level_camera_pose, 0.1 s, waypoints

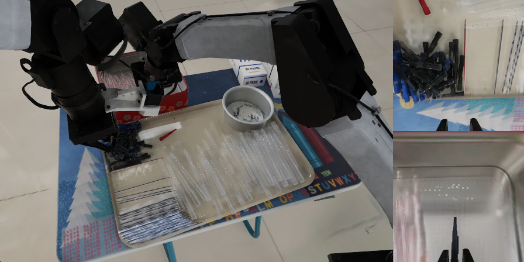R -91 467 529, -21 83 53, 93 -1 37, 15. L -144 402 296, 12 99 4, 33 0 -94, 22. Camera 491, 3 78 63, 100 -4 0
R477617382479583553593499537015 L464601324512599504533500406022

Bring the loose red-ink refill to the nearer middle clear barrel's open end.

R478605382479582553593500538014 L464601324512599504535500406022
